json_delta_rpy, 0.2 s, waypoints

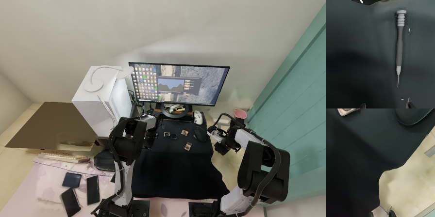R 311 -260 153, 20 16 -97, 64 -77 0, 12. L 350 140 94, -6 21 -98, 97 -21 -10, 33. Camera -41 24 930, 63 3 -78, 3 -100 -1

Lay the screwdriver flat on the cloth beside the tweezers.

{"right": {"position": {"x": 1.3, "y": -1.1, "z": 1.5}, "rotation": {"roll": -0.1, "pitch": 0.0, "yaw": -0.1}, "grip": 0.12}, "left": {"position": {"x": 6.3, "y": 6.0, "z": -1.9}, "rotation": {"roll": 0.1, "pitch": 0.3, "yaw": -0.2}, "grip": 0.34}}
